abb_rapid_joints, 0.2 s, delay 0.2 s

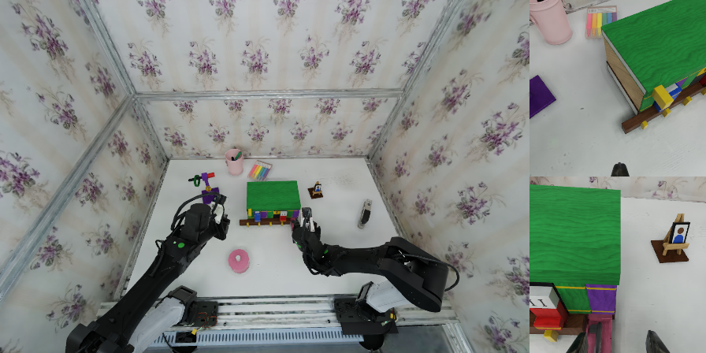R joints 51 87 26 25 45 24, 302 -115 98, 92 1 -39, 3 -100 5, 45. L joints -22 53 36 -19 2 2, 280 182 178, 73 -35 -59, -43 -90 0, 0. Camera -118 48 884, 64 -2 -77, -2 -100 0
T_ROB_R: MoveAbsJ [51.2,87.1,26.4,25.2,45.3,23.8], vmax, fine, tool0;
T_ROB_R: g_MoveTo 44.9;
T_ROB_L: MoveAbsJ [-22.2,53.2,35.7,-19.3,2.5,1.7], vmax, fine, tool0;
T_ROB_L: g_MoveTo 0.0;

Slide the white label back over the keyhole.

T_ROB_R: MoveAbsJ [51.1,100.5,20.9,57.3,48.1,15.3], vmax, fine, tool0;
T_ROB_R: g_MoveTo 46.1;
